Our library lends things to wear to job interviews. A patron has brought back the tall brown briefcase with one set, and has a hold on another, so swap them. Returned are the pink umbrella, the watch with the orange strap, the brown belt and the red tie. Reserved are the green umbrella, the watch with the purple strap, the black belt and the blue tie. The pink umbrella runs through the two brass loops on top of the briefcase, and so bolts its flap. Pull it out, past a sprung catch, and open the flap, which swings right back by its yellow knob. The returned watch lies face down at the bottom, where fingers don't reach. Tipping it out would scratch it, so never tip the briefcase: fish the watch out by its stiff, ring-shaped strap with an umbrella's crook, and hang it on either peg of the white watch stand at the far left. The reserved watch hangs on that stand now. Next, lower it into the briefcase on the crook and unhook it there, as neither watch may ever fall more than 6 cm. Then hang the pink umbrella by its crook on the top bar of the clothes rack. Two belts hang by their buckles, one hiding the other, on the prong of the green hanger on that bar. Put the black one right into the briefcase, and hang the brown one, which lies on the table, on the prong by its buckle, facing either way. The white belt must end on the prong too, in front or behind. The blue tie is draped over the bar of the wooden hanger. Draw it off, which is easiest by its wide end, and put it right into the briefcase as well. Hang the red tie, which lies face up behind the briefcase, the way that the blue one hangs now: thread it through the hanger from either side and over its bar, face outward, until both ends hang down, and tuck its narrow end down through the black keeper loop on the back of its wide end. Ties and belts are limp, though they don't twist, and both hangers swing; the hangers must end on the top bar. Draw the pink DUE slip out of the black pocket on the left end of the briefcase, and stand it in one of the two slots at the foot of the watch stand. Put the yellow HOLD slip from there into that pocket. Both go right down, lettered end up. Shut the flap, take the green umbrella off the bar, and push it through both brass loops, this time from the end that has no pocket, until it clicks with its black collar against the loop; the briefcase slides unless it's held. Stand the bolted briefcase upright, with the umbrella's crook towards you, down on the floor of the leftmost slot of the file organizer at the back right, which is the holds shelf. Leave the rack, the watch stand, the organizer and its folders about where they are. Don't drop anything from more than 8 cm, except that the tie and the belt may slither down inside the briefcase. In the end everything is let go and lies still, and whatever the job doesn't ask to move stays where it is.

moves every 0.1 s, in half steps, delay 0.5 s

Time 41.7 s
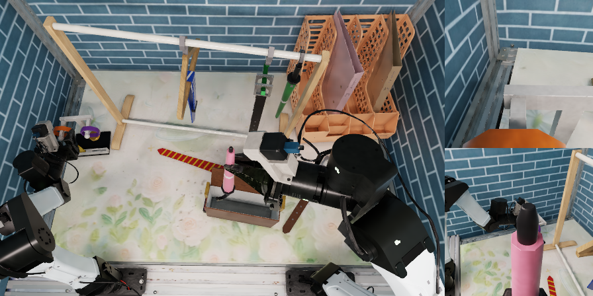C567 R502606290407521531531501595014 L373701347489526596599500511054

L506510497
L506514497
L506514497
L517508476498506498500
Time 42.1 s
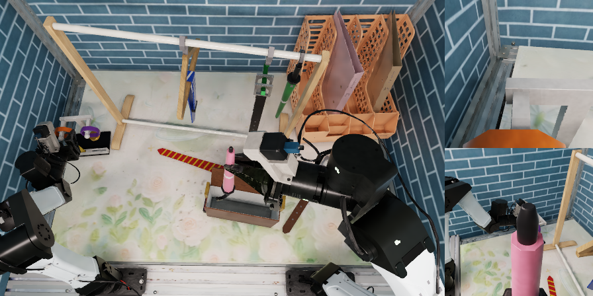C567 R502606290407521531531501595014 L372702348489526596599500512062

L527502457498512500500
L532508426494512499500
L528500408494510499500
L528494414496508500500
L536500427496506500500
L553506454494498497500
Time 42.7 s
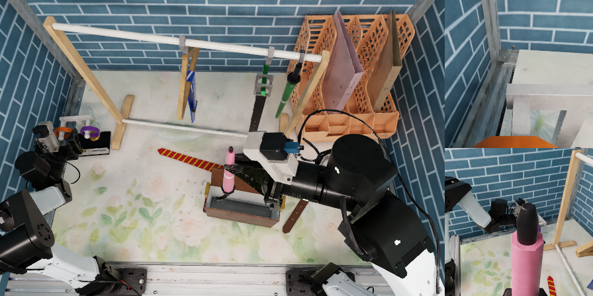C567 R502606290407521531531501595014 L373702347489525596599500511071

L565508470491490495500
L583502485491492495500
L591500490493494495500
L566498494496496498500
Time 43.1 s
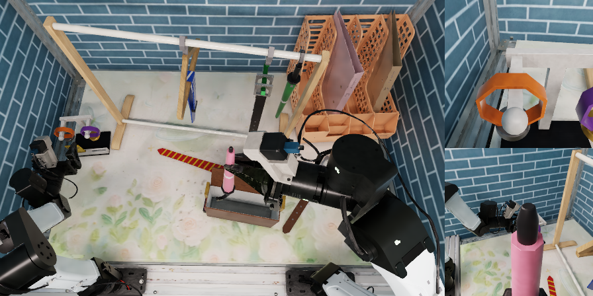C567 R502606290407521531531501595014 L375701334490526596599500510071

L540498499498496500500
L512504497498494498500
L499508494496494498500
L499508492
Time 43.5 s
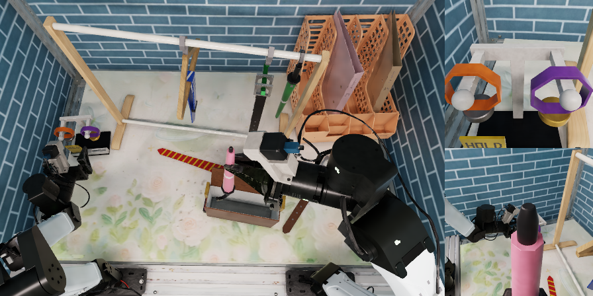C567 R502606290407521531531501595014 L387699331491526596600501509071

L501508492
L503508492
L503508492
L503508494
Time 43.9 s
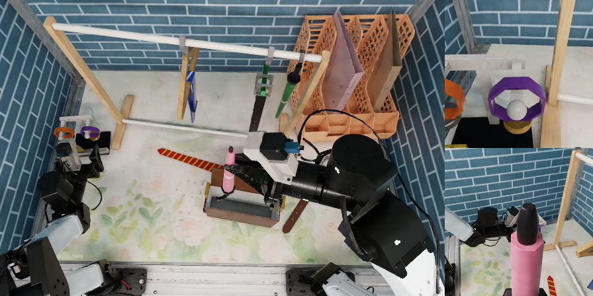C567 R502606290407521531531501595014 L394697332491525596600502509071

L505508493
L504510496
L504506496
hold
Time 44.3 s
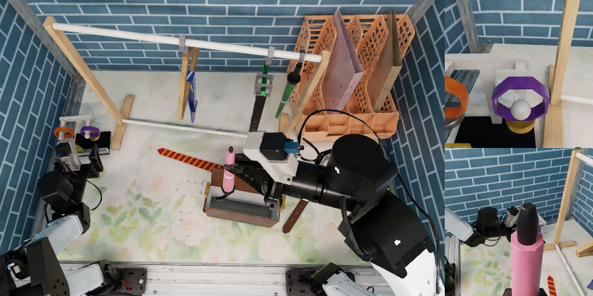C567 R502606290407521531531501595014 L394697332490525596600502510071

hold
hold
hold
hold
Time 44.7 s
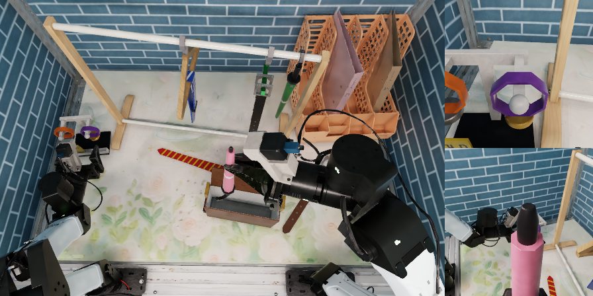C567 R502606290407521531531501595014 L394697332490527596599501510071

L493494523506498501500
L487490544508498503500
L483496564508498503500
L483492578510498503500
L485490582510498503500
L487496582510498503500
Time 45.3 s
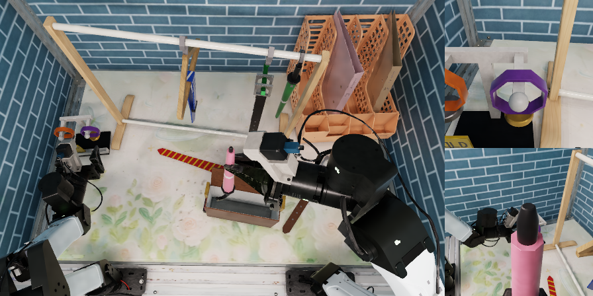C567 R502606290407521531531501595014 L394698331490527596599501510071

L488496568508498503500
L490496555508500503500
L493494529504500502500
L497492510
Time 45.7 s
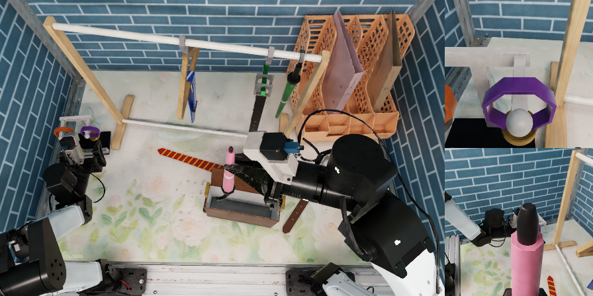C567 R502606290407521531531501595014 L393701339490528595599500510071

L498492504502500502460
L498492504502500502460
L498492504502500502460
L498492504502500502460
